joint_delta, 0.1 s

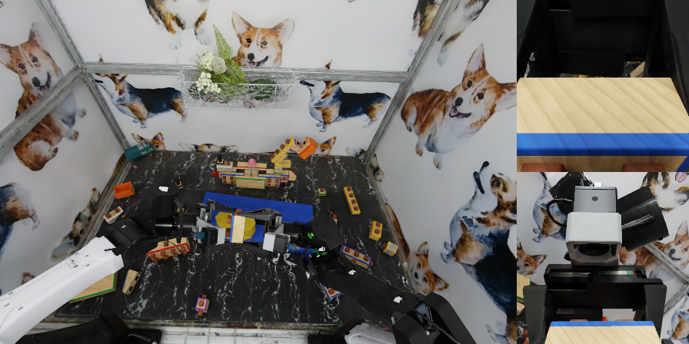R joints 30 74 32 60 -58 -24, 206 -14 301, -1 99 15, 77 -9 63, 64. L joints -34 69 53 -12 42 61, 230 12 266, 17 -92 -34, -79 8 -61, 81. Camera -49 -51 803, 65 0 -76, 2 -100 2

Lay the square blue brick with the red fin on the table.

R500500500500500500459 L494508498520488493501
